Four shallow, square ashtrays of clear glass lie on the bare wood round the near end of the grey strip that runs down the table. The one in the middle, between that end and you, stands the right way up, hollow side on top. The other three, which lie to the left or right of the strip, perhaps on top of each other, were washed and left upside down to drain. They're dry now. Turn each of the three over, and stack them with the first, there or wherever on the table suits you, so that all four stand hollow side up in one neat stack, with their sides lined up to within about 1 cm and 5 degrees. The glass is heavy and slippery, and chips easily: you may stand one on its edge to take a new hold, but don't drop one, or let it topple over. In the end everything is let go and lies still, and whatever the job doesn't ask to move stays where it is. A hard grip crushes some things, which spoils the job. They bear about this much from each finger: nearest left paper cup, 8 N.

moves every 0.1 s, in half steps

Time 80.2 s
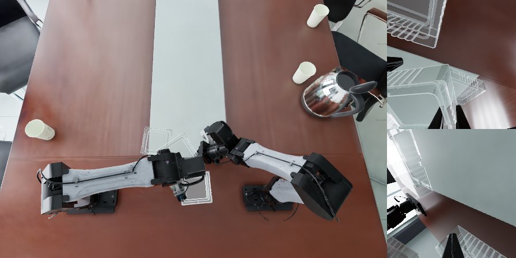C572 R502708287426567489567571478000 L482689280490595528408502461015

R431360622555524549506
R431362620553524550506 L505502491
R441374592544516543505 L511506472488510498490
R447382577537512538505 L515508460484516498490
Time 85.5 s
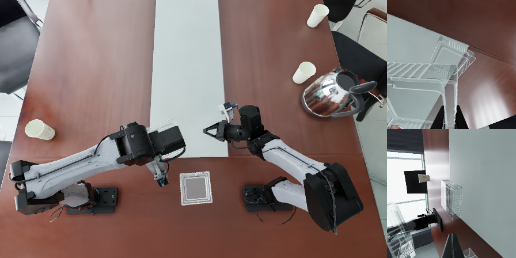C572 R514692311411543518543590499001 L470672291492596526407503463012

R512530482476498489505 L502504500
R509532479477498491505 L502504500
R509530479477498491505 L502504500
R510530481477498491505
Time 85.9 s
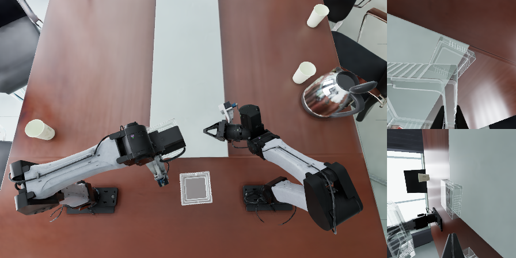C572 R514692311411543517544590499001 L470672291493596526407503463012

R510530481479498491505
R510528483479500491505
R508524483483500492505
R506520485485500494505
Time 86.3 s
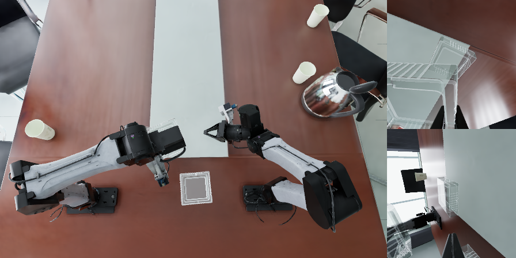C572 R515694310412546514545589495001 L470672291493596526407503463012

R505516489489500495505
R503510492492500497505
R501504496496500499505
R500500498498500498505
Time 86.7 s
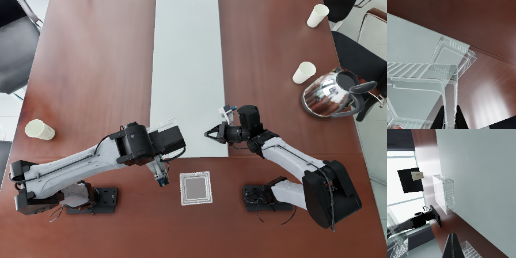C572 R516696309413548512547588491001 L470672291493596526407503463012

R500498500500500500505
R500498502502500500505
R500498500502500500505
R500498500502500500505
R500500500502500500505
R500500500502500500505 L510508487496504501490
R500498500502500500505 L521516475494508499490
